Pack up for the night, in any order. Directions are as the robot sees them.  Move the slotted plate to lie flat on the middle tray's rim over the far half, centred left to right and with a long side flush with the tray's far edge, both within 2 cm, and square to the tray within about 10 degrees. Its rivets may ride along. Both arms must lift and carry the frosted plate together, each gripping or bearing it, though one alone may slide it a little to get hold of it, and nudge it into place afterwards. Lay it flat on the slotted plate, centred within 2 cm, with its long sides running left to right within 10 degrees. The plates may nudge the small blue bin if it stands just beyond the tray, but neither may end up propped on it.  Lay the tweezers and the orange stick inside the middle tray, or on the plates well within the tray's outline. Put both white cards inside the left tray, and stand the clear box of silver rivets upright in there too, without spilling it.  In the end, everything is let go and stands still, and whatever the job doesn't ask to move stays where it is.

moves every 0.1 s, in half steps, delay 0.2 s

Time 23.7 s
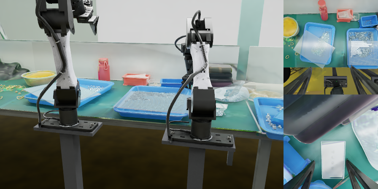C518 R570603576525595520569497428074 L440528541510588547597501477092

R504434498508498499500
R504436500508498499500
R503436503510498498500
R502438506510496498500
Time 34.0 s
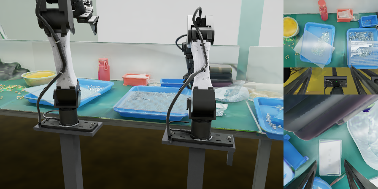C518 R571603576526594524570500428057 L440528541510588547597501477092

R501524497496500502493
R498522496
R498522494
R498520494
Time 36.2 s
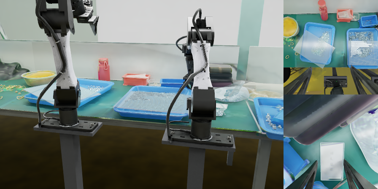C518 R570603578524593527570502429074 L440528541510588547597501477092

R508522483490502498500
R508522483491502499500
R508508488491502499500
R508496494493502499500
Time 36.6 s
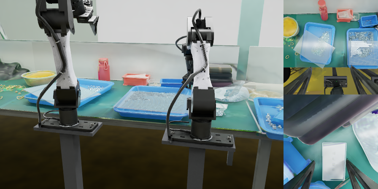C518 R570603578524593527570502429074 L440528541510588547597501477092

R510474498495502498500
R510450498
R508438494
R505430496507502497500
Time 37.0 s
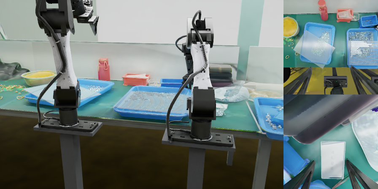C518 R570603577524595521570498429074 L440528541510588547597501477092

R503434503509500496500
R502436504509500496500
R502434506511500495500
R501436508512500497500
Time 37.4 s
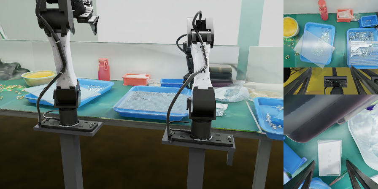C518 R571602575524595518570496428074 L440528541510588547597501477092

R501436508512500497500
R501436508512500497500
R500438511512500497500
R501446513514500496500
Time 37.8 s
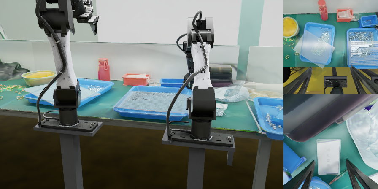C518 R571601574524596517570495428074 L440528541510588547597501477092

R501462513512500497500
R501480508506500498500
hold
R499506503
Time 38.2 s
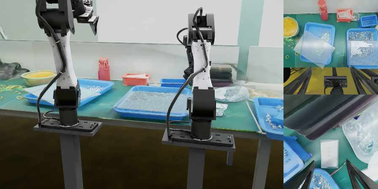C518 R571594576525594523570499428074 L440528541510588547597501477092

R498508501
R498508501
R499510498
R499510498
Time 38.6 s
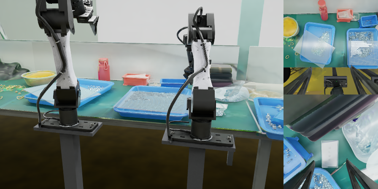C518 R571593576526594523569499428074 L440528541510588547597501477092

R499510498
R499510498
R500508500
R500508500
R500510500
R499512498
R500512496
R501510497
R499506498
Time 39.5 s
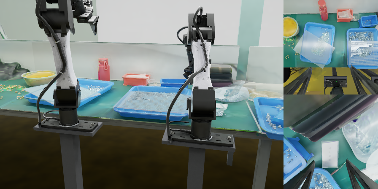C518 R571593576526594523569499428074 L440528541510588547597501477092

R499504498
hold
hold
hold
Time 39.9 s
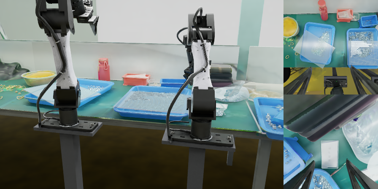C518 R571594576525594522569498428074 L440528541510588547597501477092

R501506497502500499500
R503510497505500496500
R506518498506500493500
R508518492505500491500
R506512493506500493500
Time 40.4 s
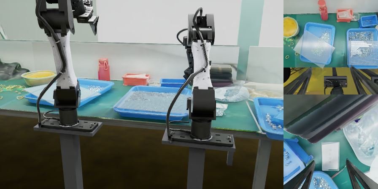C518 R572597577527593524569499428074 L440528541510588547597501477092

R502510488504500494500
R501508491
R499508494
R498500496
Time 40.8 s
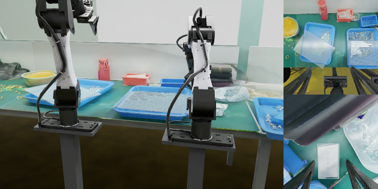C518 R573602576529592525569498427074 L440528541510588547597501477092

R498504494
R498506494
R497512493
R496510491
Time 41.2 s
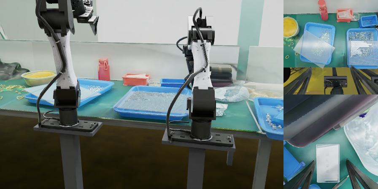C518 R573603577530592527569499427074 L440528541510588547597501477092

R497510497
R498512501
R498516505
R498516505
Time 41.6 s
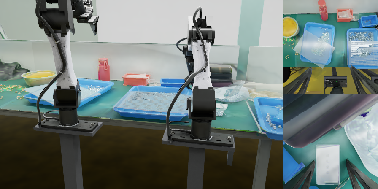C518 R573604577530591527569499427074 L440528541510588547597501477092

R497516503
R496516500
R496516500
R496516500
R496516500
R495516498
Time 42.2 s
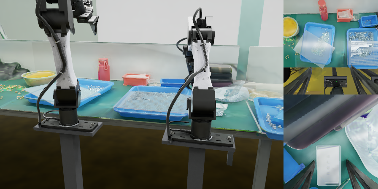C518 R574604577531591528569499427074 L440528541510588547597501477092

R495516498
R496516495
R496514495
R496514495
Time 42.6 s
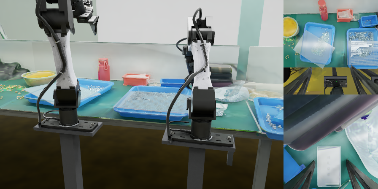C518 R574604578531591528569499427073 L440528541510588547597501477092

R496514495
R496514495
R495514493497498503494
R495514493497500503494
R495514493497500503488
R496514491495500504488
R496514491495500504488
R496514491495500504489
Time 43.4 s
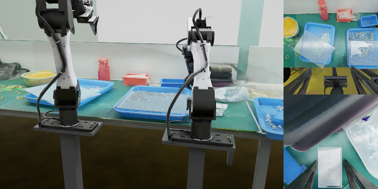C518 R574604579532590529569499428059 L440528541510588547597501477092

R495514489495500504490
R498514490494500502494
R498512490494500502494
R498514490494500502494
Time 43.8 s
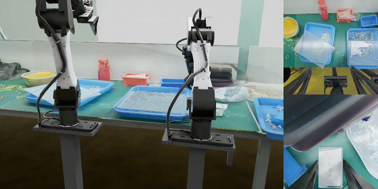C518 R574604579532590529569499428058 L440528541510588547597501477092

R496514491494500502504
R496514491
R496514491
R496514491
R496514491
R496514491
R496514491
R496514491
R496514491
R496514491
R496514491
R496514491
R497506493
R497498497496500502500
R498484490500494500500
R501474482502490499500
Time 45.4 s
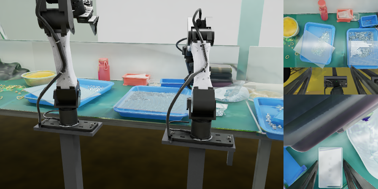C518 R574604579531591528569499428058 L440528541510588547597501477092

R502474473500474500500
R504472468498458501500
R504470464496448500500
R508468462496442500500
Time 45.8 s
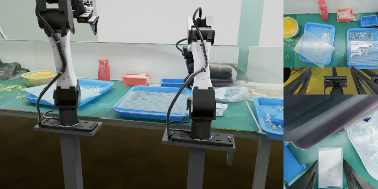C518 R574604577529590533576499436058 L440528541510588547597501477092

R505452465497446499500
R500438470498452501500
R502410484502472499500
R504382498507488501500
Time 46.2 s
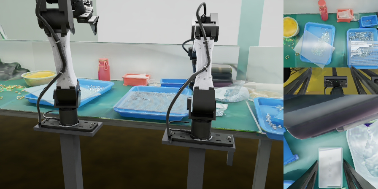C518 R575604572521592533589497454059 L440528541510588547597501477092

R509378490514512498500
R513378486523532497500
R520384476525546493500
R525398467521558493500
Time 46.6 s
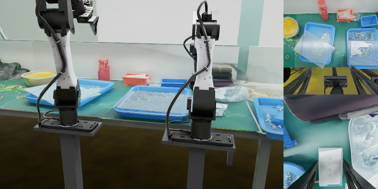C518 R574600568518594528589496455059 L440528541510588547597501477092

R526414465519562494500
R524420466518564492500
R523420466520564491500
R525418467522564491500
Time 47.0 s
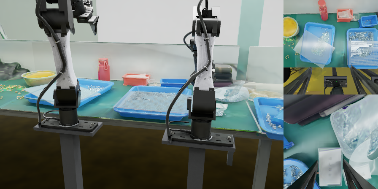C518 R576597561526594521575494434059 L440528541510588547597501477092

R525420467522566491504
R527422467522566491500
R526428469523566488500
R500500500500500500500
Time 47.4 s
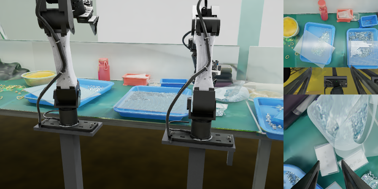C518 R578596554533594511553492415049 L440528541510588547597501477092

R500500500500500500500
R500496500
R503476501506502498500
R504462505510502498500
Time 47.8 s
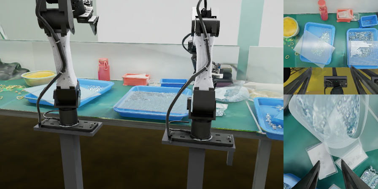C518 R578601551533594505547488413049 L440528541510588547597501477092

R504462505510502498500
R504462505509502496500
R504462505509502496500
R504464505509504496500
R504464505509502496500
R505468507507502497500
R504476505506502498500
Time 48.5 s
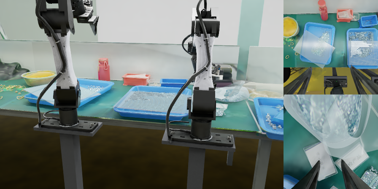C518 R578599552533594506547489412049 L440528541510588547597501477092

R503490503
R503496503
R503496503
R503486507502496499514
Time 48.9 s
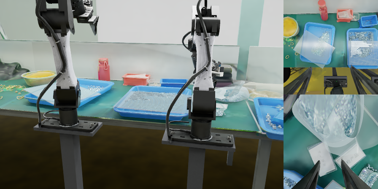C518 R578597552534594508546491412049 L440528541510588547597501477092

R503478512503492501500
R496468515505476502505
R486462519510460502500
R482470523511456504509
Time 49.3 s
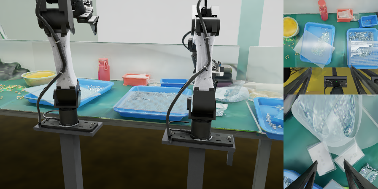C518 R578594552534594511550492414062 L440528541510588547597501477092

R480490513503456507510
R479512511499460507505
R481520506497466508500
R486518508499470507500
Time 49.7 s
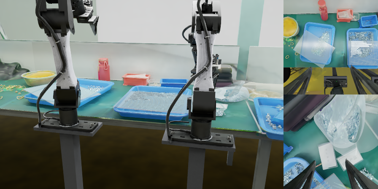C518 R576590556530593521565496424070 L440528541510588547597501477092

R489518511499470507500
R491514508499478507500
R494514501498484505500
R497514499498490505500
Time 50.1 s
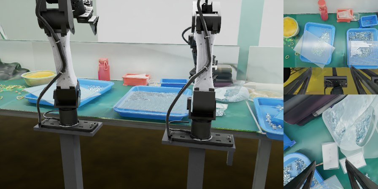C518 R575591557527593525573497431070 L440528541510588547597501477092

R499514498498492505500
R499512498498494505500
R499512498498496505500
R501510497
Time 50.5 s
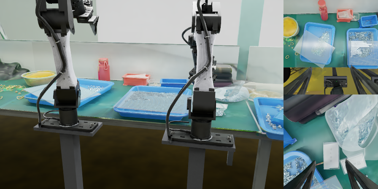C518 R574592557525593525575498434070 L440528541510588547597501477092

R501510497
R501508497
R500508500
R500506500
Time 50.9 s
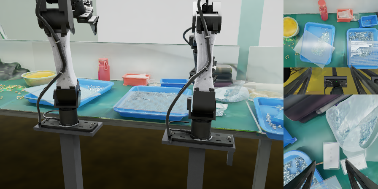C518 R574592557524594525575499434070 L440528541510588547597501477092

R500506500
R500506500
R500506500
R500506500
R500504500
R500504500
R500504500
R500504500
R500504500
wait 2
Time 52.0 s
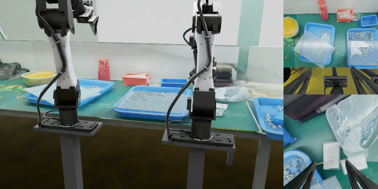C518 R574593557523594525576499435070 L440528541510588547597501477092

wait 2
R500506496503500497500
R498512490507500495500
R497526482504500494500
R495524483506500493500
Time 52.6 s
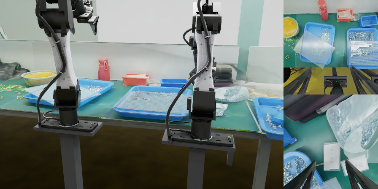C518 R575595558524593527576499434070 L440528541510588547597501477092

R498504490506500493500
R499502492504500494500
R497498499505500496500
R496502500
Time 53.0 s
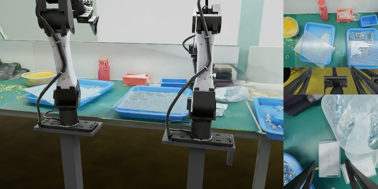C518 R575601555526593527575498434070 L440528541510588547597501477092

R495504498
R496506500
R496508502
R496512506
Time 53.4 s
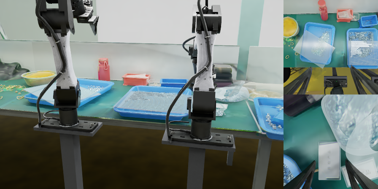C518 R575601556526592529575499434070 L440528541510588547597501477092

R496516506
R496510506
R497500508
R497498508
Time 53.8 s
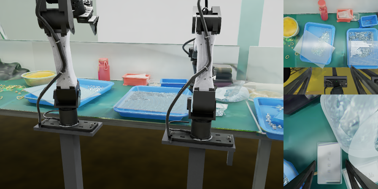C518 R575604556526592528575499434071 L440528541510588547597501477092

R497498508
R497498508
R496498506
R496498506
R496498506
R497498503
